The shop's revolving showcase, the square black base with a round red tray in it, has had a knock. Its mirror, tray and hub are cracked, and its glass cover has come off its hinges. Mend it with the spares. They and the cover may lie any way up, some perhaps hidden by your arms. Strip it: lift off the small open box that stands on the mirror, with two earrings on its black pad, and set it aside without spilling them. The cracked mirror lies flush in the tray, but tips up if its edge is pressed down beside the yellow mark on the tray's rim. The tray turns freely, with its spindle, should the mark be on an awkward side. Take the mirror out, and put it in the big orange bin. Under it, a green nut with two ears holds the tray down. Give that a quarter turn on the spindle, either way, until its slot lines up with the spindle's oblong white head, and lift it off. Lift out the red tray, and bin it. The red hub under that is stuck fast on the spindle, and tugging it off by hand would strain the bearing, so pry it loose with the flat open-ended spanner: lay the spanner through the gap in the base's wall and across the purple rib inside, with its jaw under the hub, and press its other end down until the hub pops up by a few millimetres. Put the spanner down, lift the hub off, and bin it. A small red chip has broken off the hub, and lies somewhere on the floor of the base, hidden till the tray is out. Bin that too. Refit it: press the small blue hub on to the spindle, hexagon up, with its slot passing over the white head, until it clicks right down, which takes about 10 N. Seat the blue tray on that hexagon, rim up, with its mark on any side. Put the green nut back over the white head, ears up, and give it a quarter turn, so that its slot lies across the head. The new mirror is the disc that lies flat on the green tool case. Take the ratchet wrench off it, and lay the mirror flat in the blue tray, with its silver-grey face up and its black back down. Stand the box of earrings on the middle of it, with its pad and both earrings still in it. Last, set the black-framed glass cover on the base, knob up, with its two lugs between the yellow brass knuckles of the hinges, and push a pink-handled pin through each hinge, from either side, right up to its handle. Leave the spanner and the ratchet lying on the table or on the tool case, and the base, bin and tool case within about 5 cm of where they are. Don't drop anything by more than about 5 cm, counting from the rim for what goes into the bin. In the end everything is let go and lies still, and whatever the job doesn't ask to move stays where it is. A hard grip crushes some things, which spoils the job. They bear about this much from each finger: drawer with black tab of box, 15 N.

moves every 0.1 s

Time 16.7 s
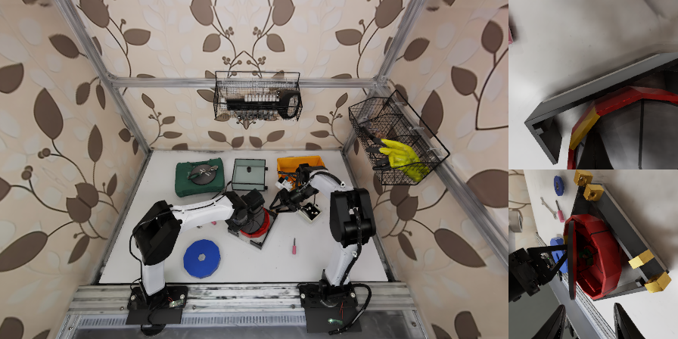C550 R517691360424562480561578510046 L484707354500597524576485563000

R484487500503493513495
R485487501503494513495
R489486501502496511495
R492486501502498509495
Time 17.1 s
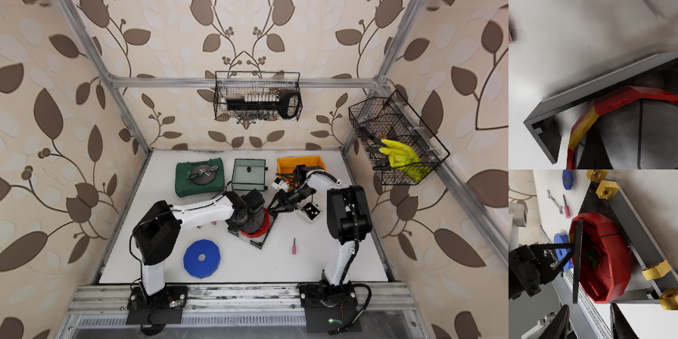C550 R515691359422558476556581514039 L484707354500597524576485563000

R493485502501499508500
R494486502501499507500
R494486503501500507500
R494487502501500507500
